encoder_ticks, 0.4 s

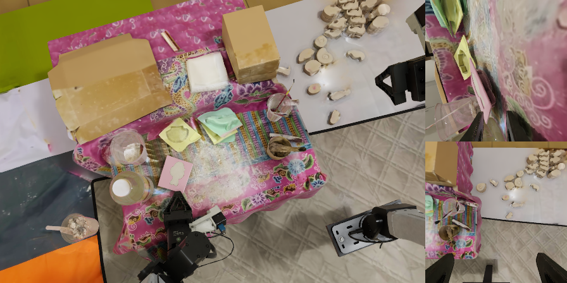R joints -12 78 99 -83 -6 -11, 283 -364 311, 47 0 -88, 0 -100 0, 92. L joints -62 95 11 46 -43 63, 230 124 23, 86 -19 -46, -45 13 -89, 27. Camera 144 60 843, 24 -8 -97, -32 -95 0
1911,2935,3172,1103,1981,1926,92,1337,3133,2169,2566,1559,2763,27

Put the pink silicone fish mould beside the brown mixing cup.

1911,2935,3172,1103,1981,1926,92,1378,3157,2206,2579,1608,2795,27
